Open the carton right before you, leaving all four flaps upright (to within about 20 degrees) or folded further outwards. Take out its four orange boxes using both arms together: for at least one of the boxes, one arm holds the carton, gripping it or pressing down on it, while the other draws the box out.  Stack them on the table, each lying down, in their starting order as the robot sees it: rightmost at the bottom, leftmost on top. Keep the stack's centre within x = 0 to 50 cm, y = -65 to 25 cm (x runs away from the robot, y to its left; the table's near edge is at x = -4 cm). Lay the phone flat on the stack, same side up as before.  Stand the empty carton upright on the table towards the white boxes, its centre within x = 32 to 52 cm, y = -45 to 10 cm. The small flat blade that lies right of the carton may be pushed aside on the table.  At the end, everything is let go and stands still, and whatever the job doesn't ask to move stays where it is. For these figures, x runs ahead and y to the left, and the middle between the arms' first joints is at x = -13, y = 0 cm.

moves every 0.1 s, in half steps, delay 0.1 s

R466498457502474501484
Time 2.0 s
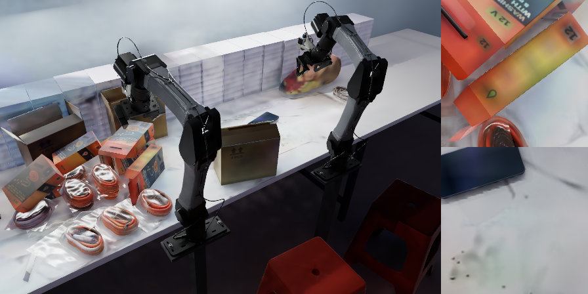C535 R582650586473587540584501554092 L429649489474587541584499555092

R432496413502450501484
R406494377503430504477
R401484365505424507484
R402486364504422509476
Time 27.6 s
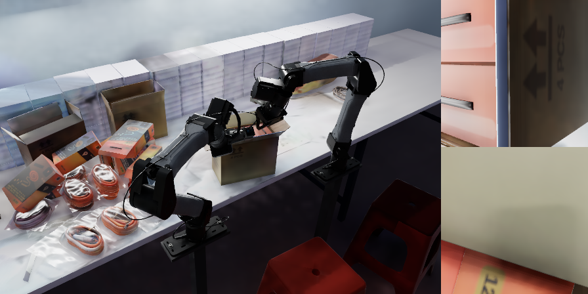C535 R534680529471589535580503559041 L498674494519571568524564427001

R497498471491536509500 L501504498
R499498472491536509500 L499504497
R500496470491536509500 L499506497
R499496472493534510500 L501504498
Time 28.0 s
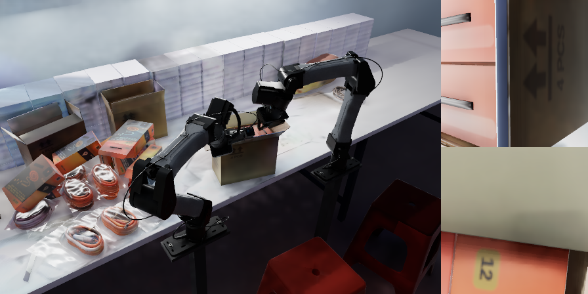C535 R535680527474588539589506545041 L498674494519571568524564427001

R494496477494524508500 L501504498
R491496482495514506500 L499504497
R490496484494508503500 L501504498
R493496483495504502500 L499504497
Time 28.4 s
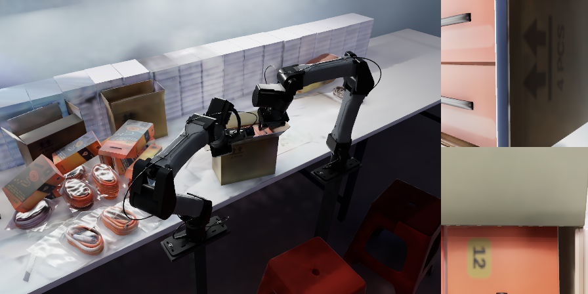C535 R535679525476588541593510535041 L498674494519571568524564427001

R493496483 L501504498
R493498483 L501504498
R492498485 L499504497
R494498490 L499504497
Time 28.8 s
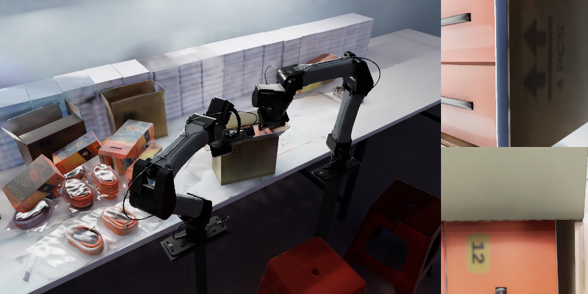C535 R535679525476588541594510533041 L498674494519571568524564427001

R496500491 L499504497
R497500492 L501504498
R497500494 L501504498
R497500494 L499504497
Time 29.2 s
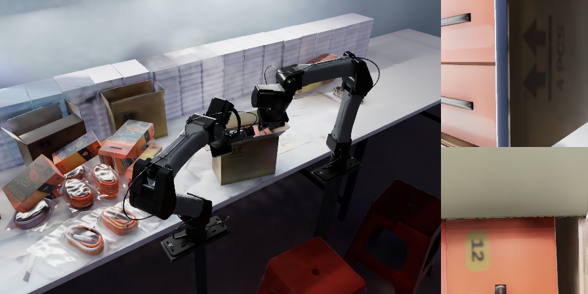C535 R535679524476588541594510533041 L498674494519571568524564427001

R497500494 L499504497
R498500495 L501504498
L501504498
L499504497
L499504497
R497492496501500498500 L500500500500500500499
R494484495502500496500 L502494501503500499499
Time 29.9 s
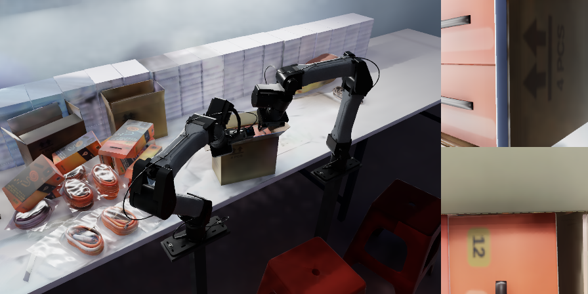C535 R535679524476588540594510533041 L498674494519571568524564427001

R483484494503500495507 L502494501
R473484495504500497507 L502496501
R488498505507502495500 L502494501
R501508512507502495500 L502496501
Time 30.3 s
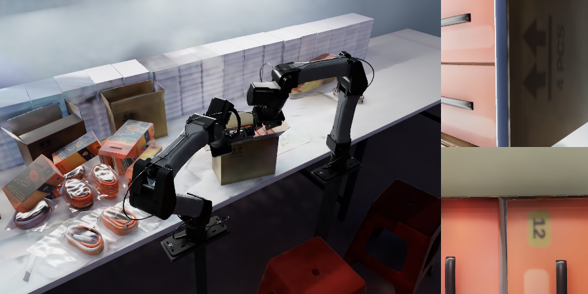C535 R530677520476589538593511534047 L498674494519571568524564427001

R510516516507504495500 L502494501
R514522516507504495500 L502496501
R518530514506502489500 L502496501
R523538512503502486500 L502494501
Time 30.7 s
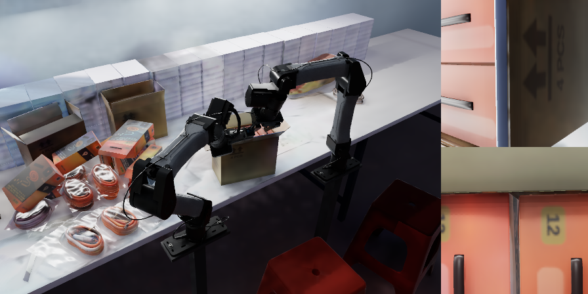C535 R530678519476590537593511534047 L498674494519571568524564427001

R529538513502502483500 L502496501
R537538515503502481500 L502496501
R548538520505502478500 L502496501
R560542524507502474500 L502496501
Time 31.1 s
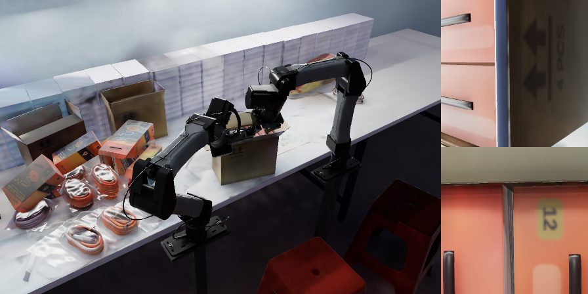C535 R530679519477590536594510534047 L498674494519571568524564427001

R554542521508502468500 L500496500
R549546519510502460500
R539546516512502450500
R529544513514502447500
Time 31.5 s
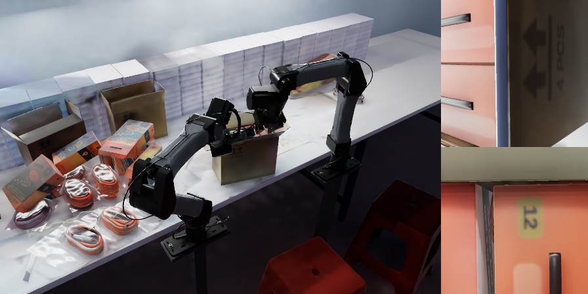C535 R533679520483591538594503534047 L498674494519571568524564427001

R523540512511502456500
R519540512510502467500
R509538509507500477509
R498536508508500484509
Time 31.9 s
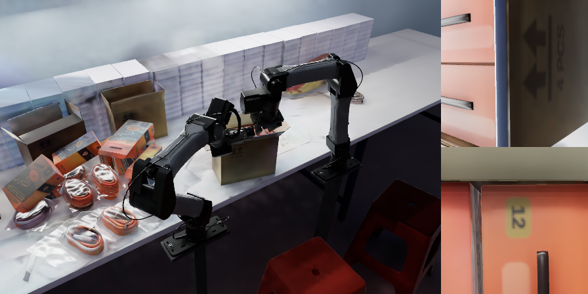C535 R534679520494591541594490534049 L498674494519571568524564427001

R492528512510500489500
R486520513512500495500
R492518516512500495500
R497514519512500495500
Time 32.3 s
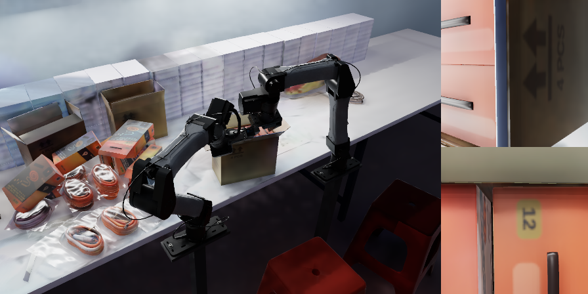C535 R532679519494590542594490534056 L498674494519571568524564427001

R505524516507500490500
R510534512505500487500
R512540508504500484500
R514544507502502483500
R517548506501502480500
R520552506500502482500
R521556504498502481500
R525562504497502480500
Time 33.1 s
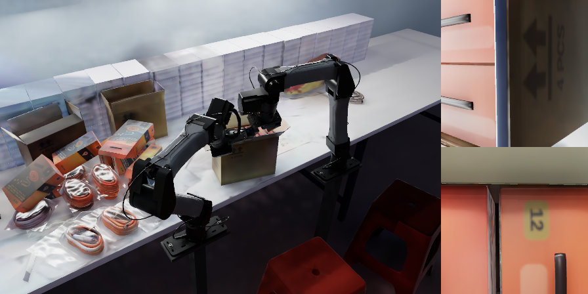C535 R532679519493590542594491534056 L498674494519571568524564427001

R526564502498502478500
R526564502499502477500
R526562502497502476500
R526562502498502474500
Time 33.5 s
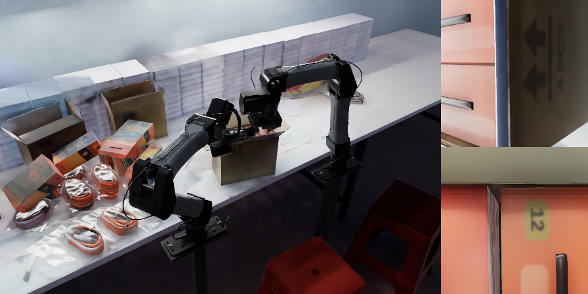C535 R532679519491590542594494534056 L498674494519571568524564427001

R526562502498500474500
R526562502498502474500
R526562502498502474500
R526562502498502474500
R526562502498500474500
R521544507501502480500 L500502500498500499499
R520528508503502486500 L499506497497500501499
R517516511504502488500 L499508497
R517516511504500488500 L499506497
R519510516505500496500 L499508497
R518504521504500500500 L499508497
R519500524505500503500 L499508497
R520496526505500503500 L499508497
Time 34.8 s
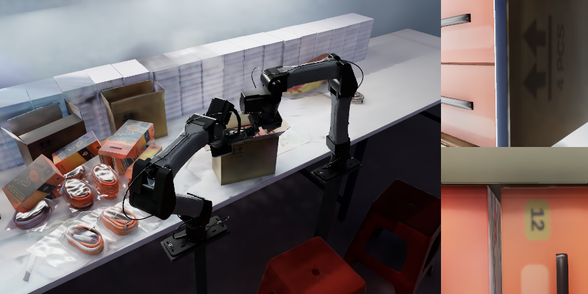C535 R531679519489590541594496534056 L498674494519571568524564427001

R522494532505502507494 L499508497
R525492535506502510494 L499508497
R526490536509500509500 L501508498
R525490538510500507500 L501508498
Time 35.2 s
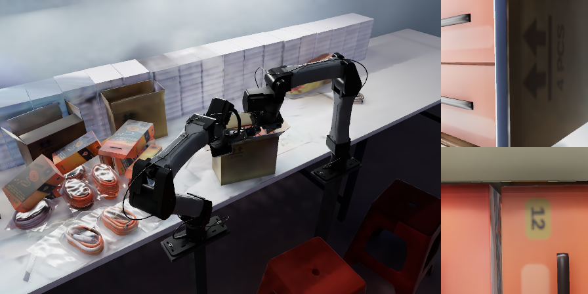C535 R532679519484590540594502534051 L498674494519571568524564427001

R524494541511502506500 L499508497
R522496541512502504500 L499508497
R521496538512502499500 L499508497
R520494535513502497500 L499508497
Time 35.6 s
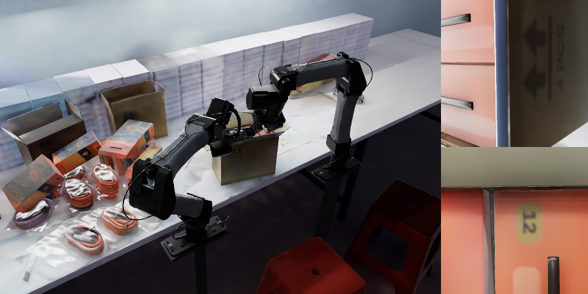C535 R532679520480590539594506534051 L498674494519571568524564427001

R520496535513502497500 L501508498
R520496535512502499500 L501508498
R520494535513502497500 L499508497
R514492530512502499500 L499506497
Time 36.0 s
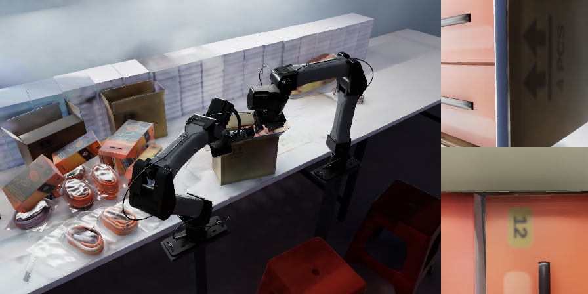C535 R533679521480590540594506534051 L498674494519570568524564427001

R508496520509502500500 L499506497
R507500513 L499508497
R506500505 L501508498
L499508497
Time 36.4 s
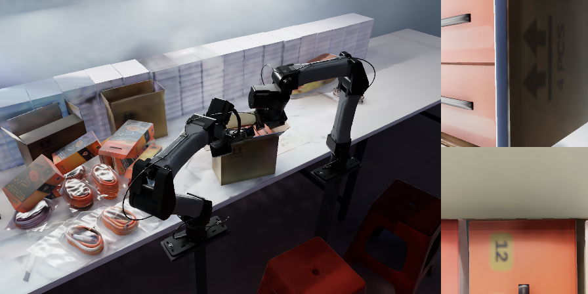C535 R534678524480588543594505534051 L498674494519570568524564427001

L499506497
L499506497
L501508498
R505498498501500485484 L499508497
R511494497501500471484 L500508496
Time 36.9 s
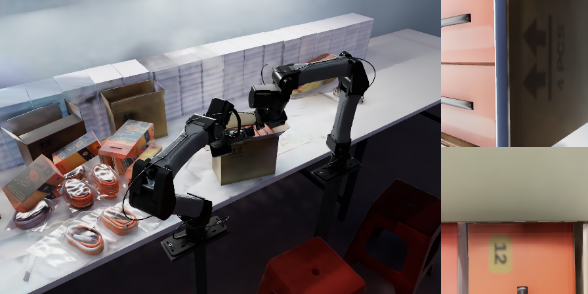C535 R535678525481588544594503534047 L498674494519570568524564427001

R498496495503500472492 L500508496
R485510490503500477500 L500510496
R487522491499500484500 L500510496
R488524489497502494500 L499510497
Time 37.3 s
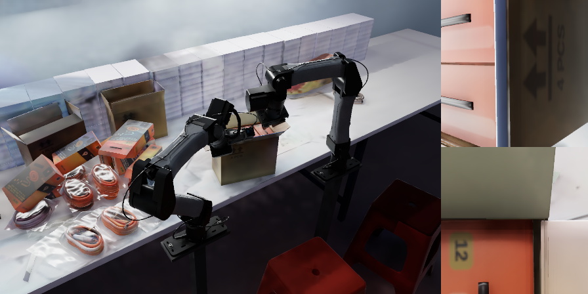C535 R539678525496588548593486534035 L498674494519570569524564427001

R489524486494502495500 L499510497
R496530482491502491500 L500510496
R494540477488502489500 L500508496
R494546472484502487500 L500508496
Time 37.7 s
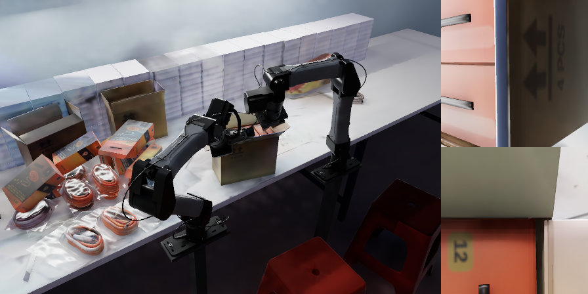C535 R539678525497588547593485534035 L497674494519570569524565427001

R495548470485502485500 L499508497
R494548468485502485500 L499508497
R491550466485502485500 L500508496
R485552463483502485500 L500508496
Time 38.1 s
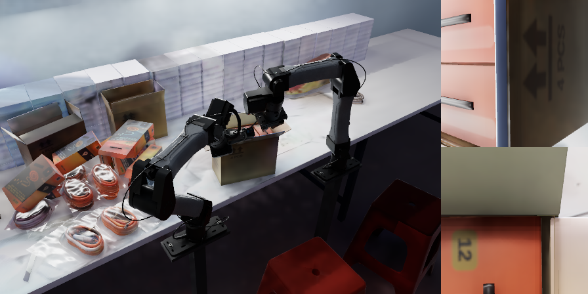C535 R538679525497588547593485534035 L498674494519570569524565427001

R484554462483502485500 L500508496
R482554461483502485500 L500508496
R484554460483502485500 L500508496
R486554461483502485500 L500508496
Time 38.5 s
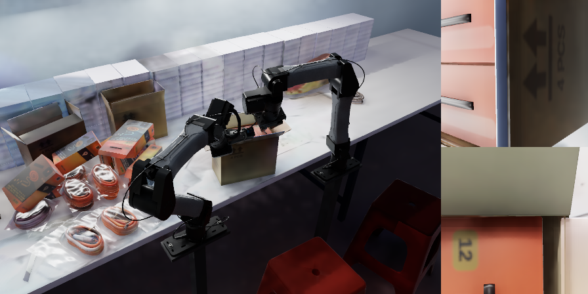C535 R537679525497588547593486534035 L498674494519570569524565427001

R489554465483502485500 L500508496
R491554466483502485500 L500508496
R492554464483502485500 L500508496
R492554464483502485500 L500508496
R492554464483502485500 L500508496
R491554466483502485500 L500508496
R492554464483502485500 L500508496
R495554466482502486507 L500508496
R499554468481502488507 L500508496
R500554469479502496500 L500508496
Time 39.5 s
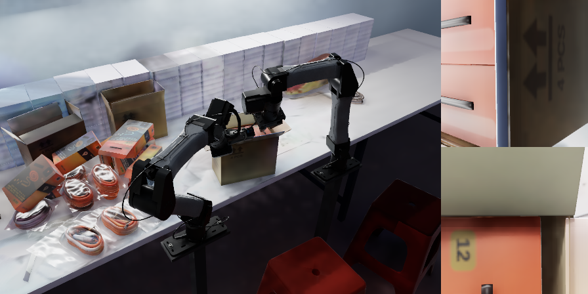C535 R536679524496588547593486534038 L498674494519570569524565427001

R502556470478502504500 L500508496
R505556469477500510500 L500508496
R508556472476500512500 L500508496
R511536488486500511512 L500508496
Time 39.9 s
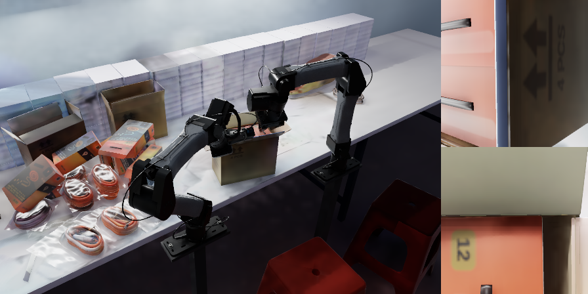C535 R536679524484589544594500534040 L498674494519570569524565427001

R511518501493502505512 L500508496
R512504511501502503506 L500508496
R518504514 L500508496
R520512510501502489500 L500508496
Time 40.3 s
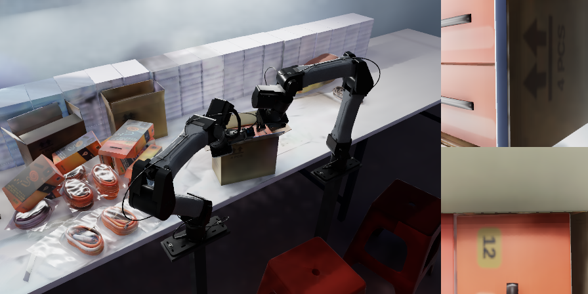C535 R534680524474588540593512534051 L498674494519570569524565427001

R521520507501502480500 L500508496
R521528502499500475500 L500508496
R522534498500500470500 L500508496
R522538496499500468500 L500508496
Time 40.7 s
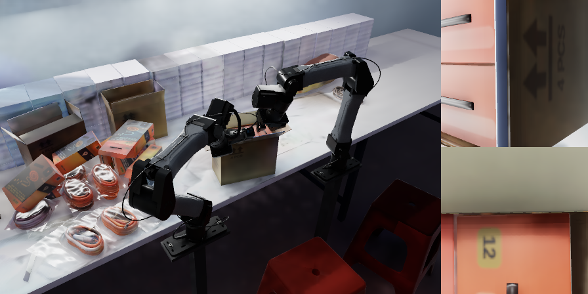C535 R535680524475588540594511534051 L498674494519570569524565427001

R523538494498500470500 L500508496
R521542490496500469500 L500508496
R518546487494500468500 L500508496
R517550484494500468500 L500508496
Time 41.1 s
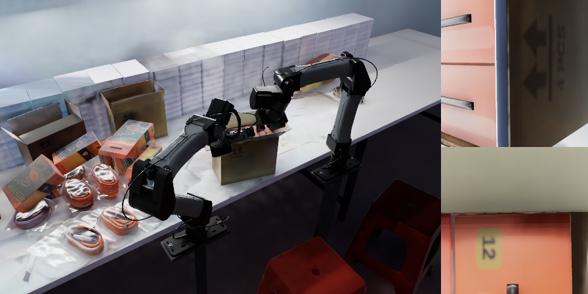C535 R535680524479589541594507534051 L498674494519570569524565427001

R515552483493500469500 L500508496
R515552483492500471500 L500508496
R515552483491500473500 L500508496
R515552483491500473500 L500508496
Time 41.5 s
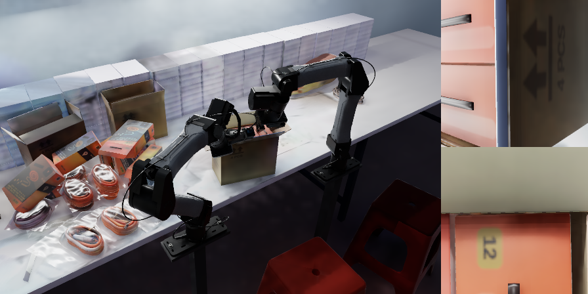C535 R535680524481589542594504533052 L498674494519570569524565427001

R515552483493500474500 L500508496
R516552486493500474500 L500508496
R517552484493500474500 L500508496
R517552484493500474500 L500508496
R515552483493500474500 L500508496
R513538489494500486500 L500508496
R507524495493500496500 L499508497
R504510497494500508500 L500510496
R501496503496500516500 L500510496
R504498502495500509500 L500510496
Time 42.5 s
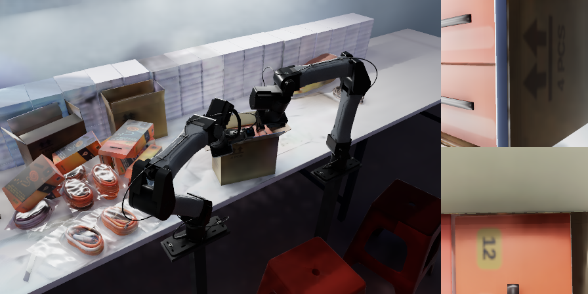C535 R535680524477588541594509533052 L498674494519570569524565428001

R506502501 L500510496
R504508497496498498491 L500510496
R503512495495498497491 L500510496
R498524483494496486495 L500510496
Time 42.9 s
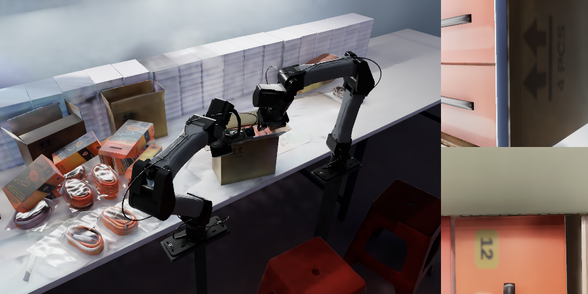C535 R535679524475588540594512533046 L498674494519570569524565428001

R492536471490496477500 L500510496
R491534470490496479500 L500510496
R488534471490496481500 L500510496
R491536473490498481500 L500510496
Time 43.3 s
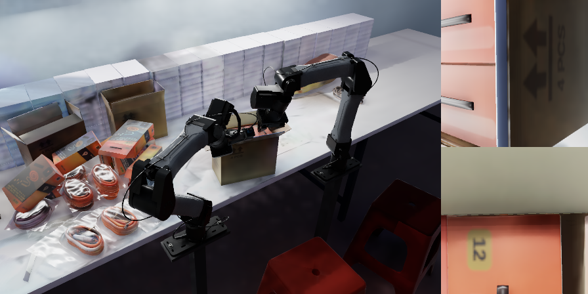C535 R535680524478589541594508533043 L498674494519570569524565428001

R491538473489498483500 L500510496
R491538473489498486500 L500510496
R493538474489498486509 L499510497
R491538473489498486509 L500510496
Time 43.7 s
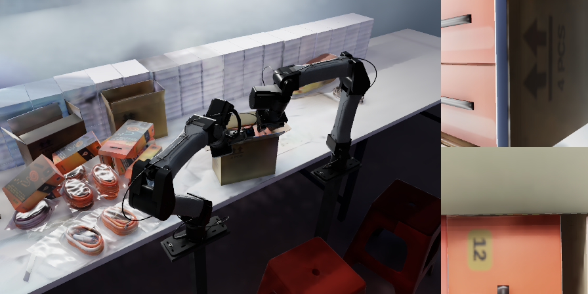C535 R535680524480589541594506533045 L498674494519570569524565428001

R489538474489498486512 L500510496
R491538475489498486508 L500510496
R492536476491498486512 L500510496
R493534478492498485511 L500510496
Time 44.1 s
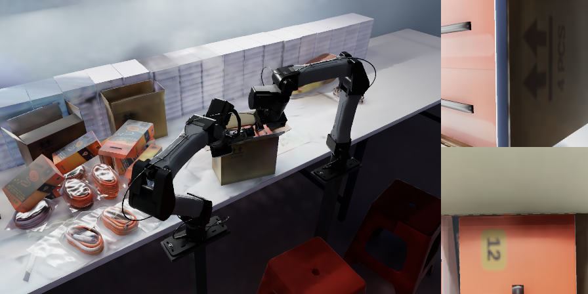C535 R534680524480589541594506533056 L498674494519570569524565428001

R492528485494498490509 L500510496
R497518487497498494500 L500510496
R497512489497498496500 L500510496
R497506494498498499500 L500510496
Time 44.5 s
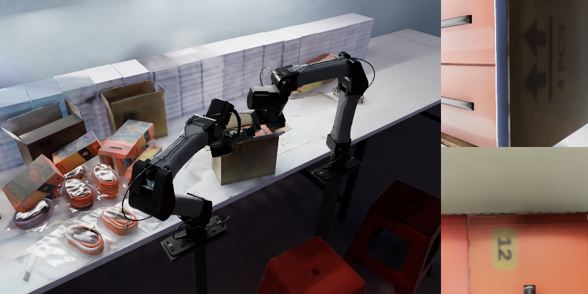C535 R533680523479589540594507533066 L498674494519570569524565428001

R497502496500500500500 L500510496
R496498498501500503500 L500510496
R496492500502500505500 L500510496
R495492502 L500510496
R496492500 L500510496
R496494498 L500510496
R495496497 L500510496
R495496497 L500510496
R495496497 L502510496
R495496497 L500510496
R496496500 L499510497
R496496500 L500510496
R496498498 L500510496
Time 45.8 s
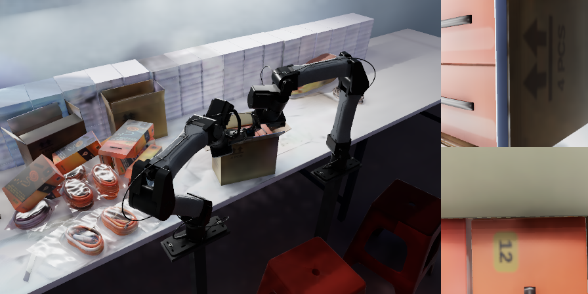C535 R533679524478589541594508533066 L498674494519570569524565428001

R496498498 L500510496
R496498498 L499510497
L502510496
L500510496
R504500500499500497487 L500510496
R511504501501500494487 L500510496
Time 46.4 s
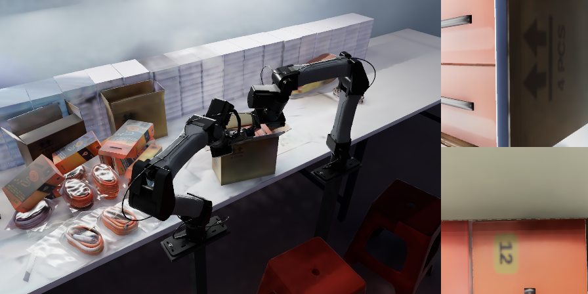C535 R533679524478588541594508533063 L498674494519570569524565428001

R516504504501500489494 L502510496
R518506505501500489500 L502510496
R518506505501500489500 L499510497
R519506507502500492500 L499510497
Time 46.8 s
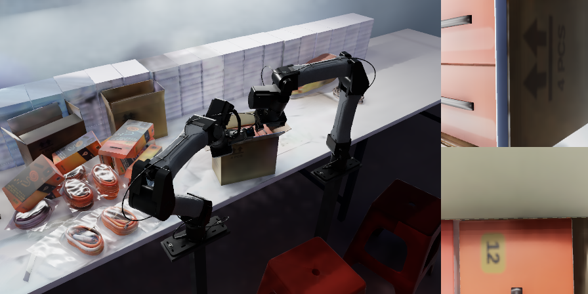C535 R534679524480589542594505533054 L498674494519570569524565428001

R515506506502500492500 L502510496
R515506506501500494500 L502510496
R513506505501500494500 L500510496
R515506506501500494500 L500510496
R515506506502500492500 L502510496
R515506506502500492500 L502510496
R513506505501500494500 L499510497
R512506504501500494500 L500510496
R512506502501500494500 L502510496
R510506503501500494500 L499510497
R510506503501500494500 L500510496
R505496498498500499500 L500510496
R500486496496498507500 L500510496
R498484495495498509500 L499510497
R497486496495498509500 L502510496
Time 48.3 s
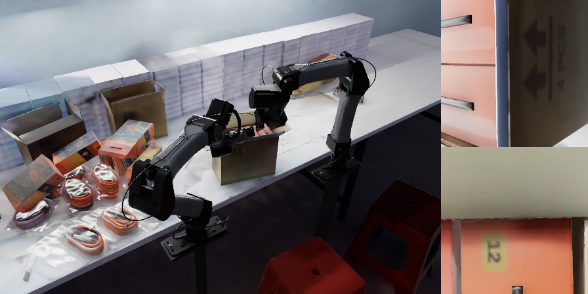C535 R535678524479588542594507533054 L498674494519570569524565428001

R496496495495500504488 L500510496
R492506494496500503488 L499510497
R492514494496500500494 L500510496
R493520492 L500510496
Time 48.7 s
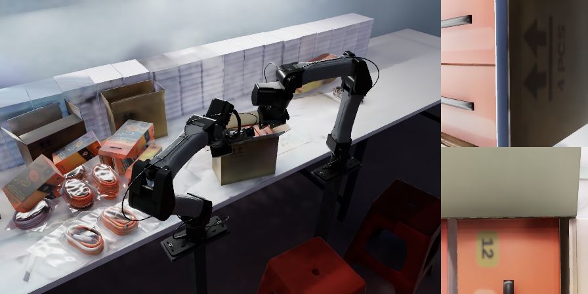C535 R536678524478588542594507533043 L498674494519570569524565428001

R493524487494500499500 L500510496
R497530485491498495500 L500510496
R498528486490498493500 L500510496
R501528485491500491500 L500510496
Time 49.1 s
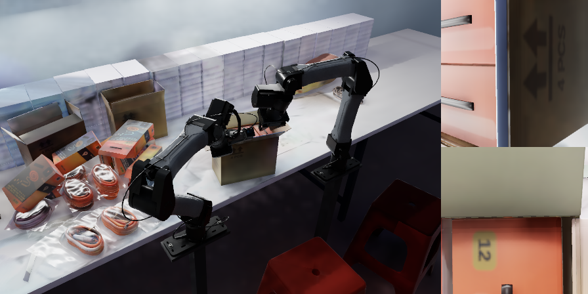C535 R536679524478588541594508533042 L498674494519570569524565428001

R506532483490500488500 L499510497
R511534483489500486500 L500510496
R511536483489500486500 L500510496
R515538485491500478500 L500510496
R519540485492500471500 L500510496
R517540484491500473500 L500510496
R515540483492500476500 L499510497
R515538483491500478500 L500510496
